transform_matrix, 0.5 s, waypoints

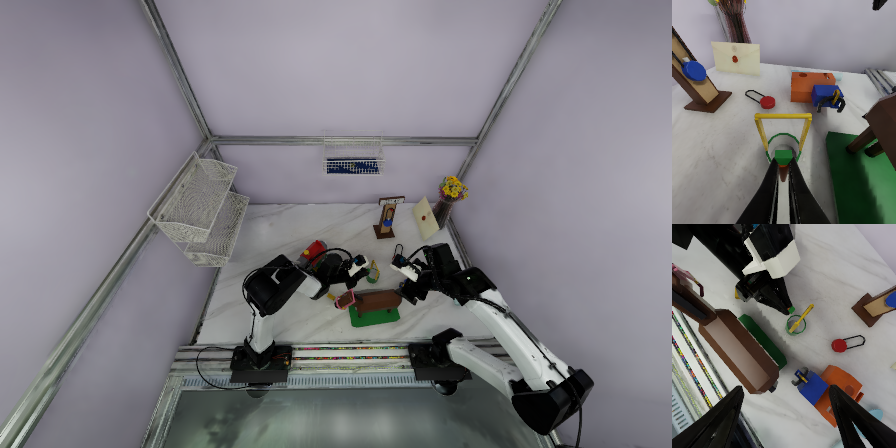R 197 -180 191, 38 41 -83, 83 -55 11, 85. L 287 -71 81, 28 -90 -33, -96 -30 -1, 11. Camera -125 63 892, 63 -2 -77, -1 -100 1
right matrix: 0.412 0.829 0.378 0.197 0.727 -0.549 0.412 -0.180 0.549 0.105 -0.829 0.191; gripper: 0.085
left matrix: 0.092 -0.955 0.281 0.287 -0.319 -0.295 -0.900 -0.071 0.943 -0.007 -0.332 0.081; gripper: 0.011

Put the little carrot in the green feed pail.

right matrix: 0.411 0.829 0.380 0.197 0.728 -0.549 0.411 -0.180 0.549 0.107 -0.829 0.190
left matrix: 0.097 -0.953 0.286 0.294 -0.350 -0.301 -0.887 -0.086 0.932 -0.014 -0.363 0.069; gripper: 0.000
